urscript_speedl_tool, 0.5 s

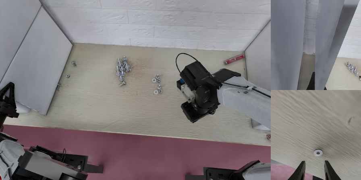R 184 666 201, -2 100 -2, 89 2 46, 36. L -409 507 250, 18 1 98, 97 -17 -18, 4. Camera 703, -4 91 41, 100 4 0

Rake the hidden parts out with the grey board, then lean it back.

speedl(in_tool([0.000, 0.000, 0.000, 0.00, 0.00, 0.00]), a=5) # right
rq_move(157) # right
speedl(in_tool([0.029, -0.044, -0.008, 0.27, 0.06, 0.26]), a=5) # left
rq_move(255) # left
